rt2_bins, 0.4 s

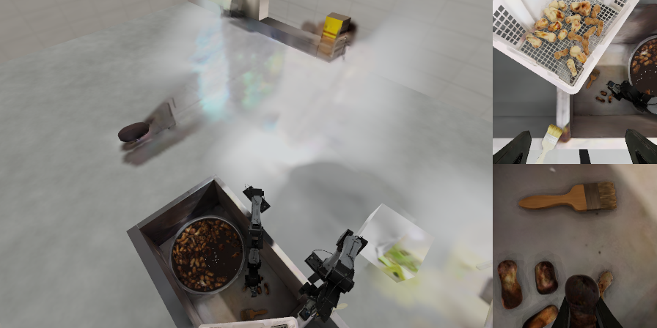R 341 82 -307, 32 35 -88, 82 -57 7, 21. L 275 345 312, 49 -1 -87, 1 -100 2, 92. Camera 532 257 1447, -37 -47 -80, -78 62 0

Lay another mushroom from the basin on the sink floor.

0 137 136 96 128 128 130 206 128 128 128 128 128 128 0
